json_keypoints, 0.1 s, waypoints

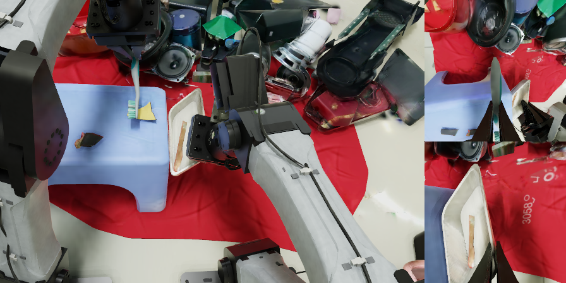R 222 -100 110, 42 16 -90, -9 -97 -22, 8. L 343 17 206, 9 -16 -98, -7 -99 16, 10. Camera -117 -3 711, 50 -15 -85, -8 -99 13
{"right": {"points": [172.3, -119.5, 217.9, 223.4, -86.8, 113.5, 220.8, -113.9, 107.4]}, "left": {"points": [332.0, 36.3, 323.5, 341.9, 1.9, 208.0, 343.9, 31.2, 203.2]}}

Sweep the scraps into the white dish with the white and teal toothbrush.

{"right": {"points": [172.4, -119.0, 218.8, 223.0, -90.2, 113.3, 221.0, -109.6, 109.0]}, "left": {"points": [330.5, 35.8, 324.8, 339.6, 5.4, 208.6, 340.8, 25.1, 205.3]}}
